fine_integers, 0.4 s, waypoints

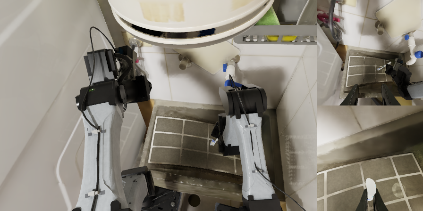R 403 -43 56, 69 12 -71, -10 -96 -25, 10. L 260 205 470, 72 -9 -68, 13 -96 25, 36. Camera -108 -26 969, 51 27 -82, 28 -95 -14
40296,-4260,5571,-27218,2825,-10766,1014,26015,20500,46954,27040,3215,11462,3617

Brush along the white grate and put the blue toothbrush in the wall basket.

40834,-10234,2603,-27946,1707,-10655,0,26016,20499,46952,27035,3207,11480,3762
